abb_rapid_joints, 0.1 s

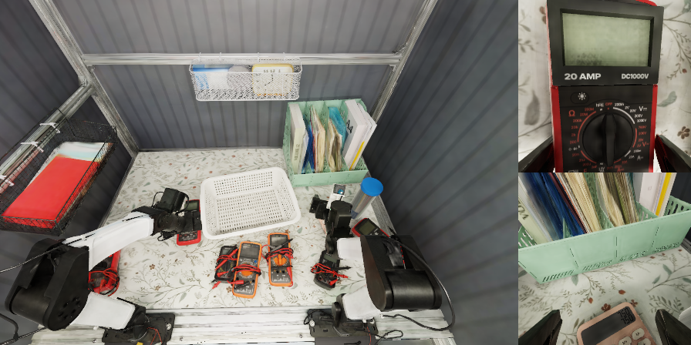R joints -1 89 21 47 9 8, 389 -334 80, 91 -17 -37, -21 -98 -7, 87. L joints -17 89 48 -28 -2 -26, 312 211 31, 34 -8 -94, 15 -98 14, 87. Camera -52 -58 798, 63 -1 -77, -2 -100 0
T_ROB_R: MoveAbsJ [-1.4,89.5,21.2,46.8,8.8,8.0], vmax, fine, tool0;
T_ROB_R: g_MoveTo 86.8;
T_ROB_L: MoveAbsJ [-16.6,89.0,47.9,-28.2,-2.2,-26.5], vmax, fine, tool0;
T_ROB_L: g_MoveTo 86.8;

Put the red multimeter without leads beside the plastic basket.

T_ROB_R: MoveAbsJ [-0.4,74.6,17.9,24.1,6.9,9.0], vmax, fine, tool0;
T_ROB_L: MoveAbsJ [-16.0,84.1,51.9,-38.0,-2.3,-25.8], vmax, fine, tool0;
